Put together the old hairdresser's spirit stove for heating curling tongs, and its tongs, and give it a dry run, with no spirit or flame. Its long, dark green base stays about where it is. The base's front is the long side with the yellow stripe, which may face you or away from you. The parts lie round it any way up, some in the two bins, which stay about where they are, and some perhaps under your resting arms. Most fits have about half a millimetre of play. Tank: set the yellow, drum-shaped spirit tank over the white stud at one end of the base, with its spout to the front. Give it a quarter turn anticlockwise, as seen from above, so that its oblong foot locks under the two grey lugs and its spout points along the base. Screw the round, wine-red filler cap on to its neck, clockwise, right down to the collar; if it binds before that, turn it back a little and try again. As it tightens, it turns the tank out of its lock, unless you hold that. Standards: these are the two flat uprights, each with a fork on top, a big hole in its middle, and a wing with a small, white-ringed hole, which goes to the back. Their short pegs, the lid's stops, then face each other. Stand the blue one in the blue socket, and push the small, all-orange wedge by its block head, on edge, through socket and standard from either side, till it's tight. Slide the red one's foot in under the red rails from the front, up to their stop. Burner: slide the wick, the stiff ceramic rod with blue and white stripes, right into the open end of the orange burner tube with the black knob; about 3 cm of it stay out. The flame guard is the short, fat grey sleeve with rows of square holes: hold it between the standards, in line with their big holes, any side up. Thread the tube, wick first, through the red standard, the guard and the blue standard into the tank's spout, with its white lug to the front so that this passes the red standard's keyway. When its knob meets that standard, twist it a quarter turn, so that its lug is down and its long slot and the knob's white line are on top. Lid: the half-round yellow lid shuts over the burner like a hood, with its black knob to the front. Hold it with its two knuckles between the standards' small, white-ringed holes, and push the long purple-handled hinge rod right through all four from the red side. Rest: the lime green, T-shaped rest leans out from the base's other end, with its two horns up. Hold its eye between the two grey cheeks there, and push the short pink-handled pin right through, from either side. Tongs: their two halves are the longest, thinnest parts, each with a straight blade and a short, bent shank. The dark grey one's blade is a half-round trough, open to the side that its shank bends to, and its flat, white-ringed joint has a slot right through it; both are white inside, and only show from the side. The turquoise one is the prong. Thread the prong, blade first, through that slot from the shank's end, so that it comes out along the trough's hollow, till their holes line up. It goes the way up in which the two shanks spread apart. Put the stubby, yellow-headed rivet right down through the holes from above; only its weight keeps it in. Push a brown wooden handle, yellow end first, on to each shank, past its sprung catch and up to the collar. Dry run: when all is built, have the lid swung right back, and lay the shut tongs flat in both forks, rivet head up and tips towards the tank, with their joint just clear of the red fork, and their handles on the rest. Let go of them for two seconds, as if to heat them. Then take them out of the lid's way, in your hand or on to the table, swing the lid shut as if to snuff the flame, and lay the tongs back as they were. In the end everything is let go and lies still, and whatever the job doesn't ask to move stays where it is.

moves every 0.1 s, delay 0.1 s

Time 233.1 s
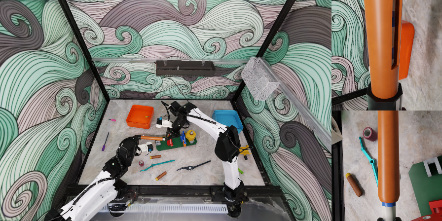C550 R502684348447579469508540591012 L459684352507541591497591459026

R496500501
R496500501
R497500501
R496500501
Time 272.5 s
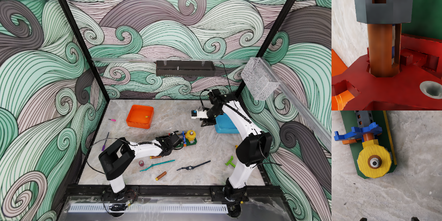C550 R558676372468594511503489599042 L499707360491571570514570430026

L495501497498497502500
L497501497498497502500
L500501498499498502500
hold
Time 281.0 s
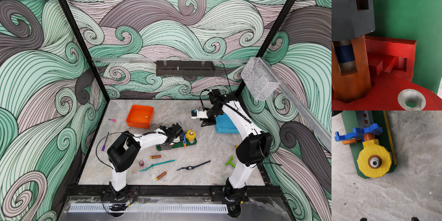C550 R558676372468594511503489599042 L500712357488591540514542410062

L506483512529498500500
L506482511527498499500
L506482510524498498500
L506481509519499497500
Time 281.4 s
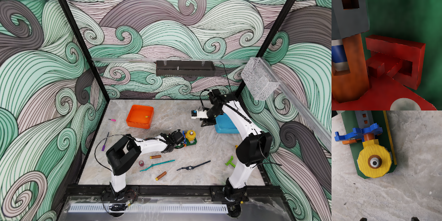C550 R558676372468594511503489599042 L500712358484580558511559420062

L506481508514499496500
L506481507511499496500
L505482506509499496500
L505484505508499496500
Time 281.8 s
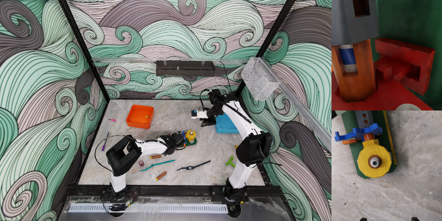C550 R558676372468594511503489599042 L500711359484576563511565425062

L505484504508499496500
L504487503506499497500
L502492502504499498500
L500498501
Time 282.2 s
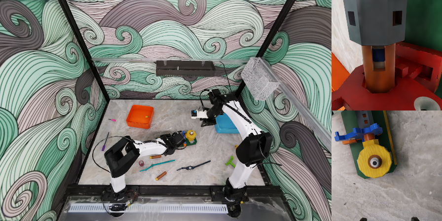C550 R558676372468594511503489599042 L501708360486572568514569429062

hold
hold
hold
hold
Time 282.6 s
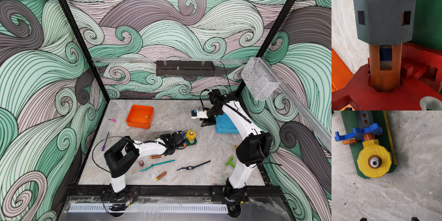C550 R558676372468594511503489599042 L501707361486571569514570430062

L500501499499501500494
L500501499499501500494
L500501499499501500488
L501500500500501500488
L501500500500501500488
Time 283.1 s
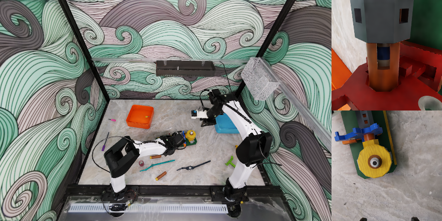C550 R558676372468594511503489599042 L501708360486571569514570430050

L501500500500501500488
L501500500499501500488
L500500500499501500488
L501500500499500500488
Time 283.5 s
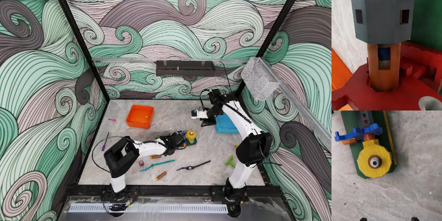C550 R558676372468594511503489599042 L501708361486571569514570430032

L501500500499500500488
L500500500499500500488
L500500500499500500494
L500500500499500500494
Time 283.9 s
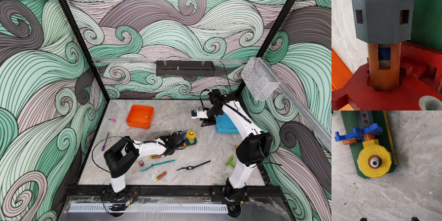C550 R558676372468594511503489599042 L501707361486571569514570430025

L500500500495500499494
L500500500491500498504
L501501499484500497500
L501501500480500496500
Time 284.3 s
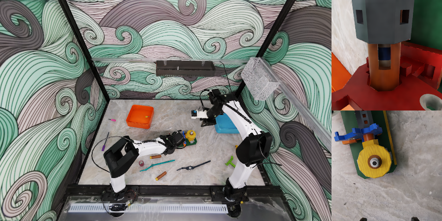C550 R558676372468594511503489599042 L501707360487575565514567427026

L501502500477500496500
L502501500477500496500
L502502499477500495500
L502502499477501495500
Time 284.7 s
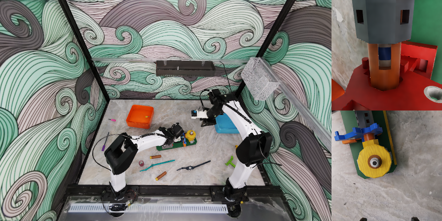C550 R558676372468594511503489599042 L501707360490588546517547414026

L502502499476501495500
L502501499476501495500
L502501498476501495500
L502501498476501495500
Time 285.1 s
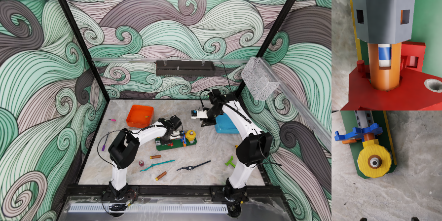C550 R558676372468594511503489599042 L501707360494597524519524405026

L502501498478501495500
L501501498481501496500
L501501498488500497500
L500501499493500498500
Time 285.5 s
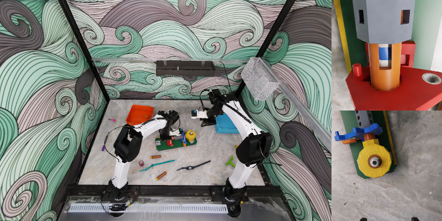C550 R558676372468594511503489599042 L501707360498600504519504402026

L500501500496500499500
L501501501497500499500
L502501501497500499500
hold
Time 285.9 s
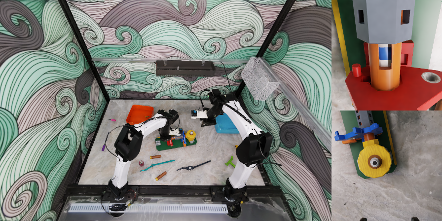C550 R558676372468594511503489599042 L501707360499600501519501402026

hold
hold
hold
hold
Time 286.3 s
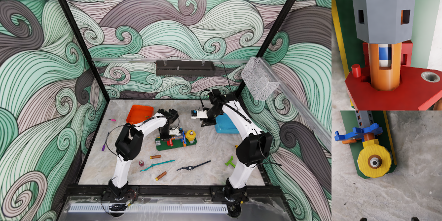C550 R558676372468594511503489599042 L501707360499600499519499402026

hold
L501501500500500500522
L500501500500500500522
L499502499500500500514
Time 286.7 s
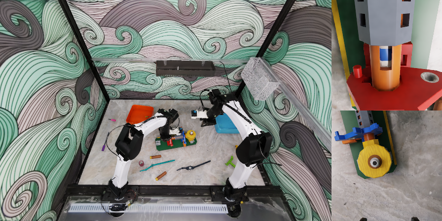C550 R558676372468594511503489599042 L502707361500600499519499402040

L497504497
L496504496
L496504496
L496503496
